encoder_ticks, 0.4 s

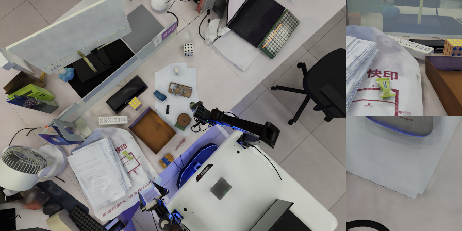R joints 18 87 56 -49 6 27, 276 -229 62, 15 -4 -99, -16 -99 2, 5. L joints -3 1 1 -2 7 -3, 241 264 171, 98 -18 -5, -18 -98 6, 88. Camera 307 0 1279, 9 -10 -99, -73 -69 0
2248,3041,2682,1494,2118,2352,5,2017,2061,2064,2031,2130,2013,88

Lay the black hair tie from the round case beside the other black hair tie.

2218,2996,2577,1575,2105,2310,0,2017,2061,2064,2031,2130,2013,88
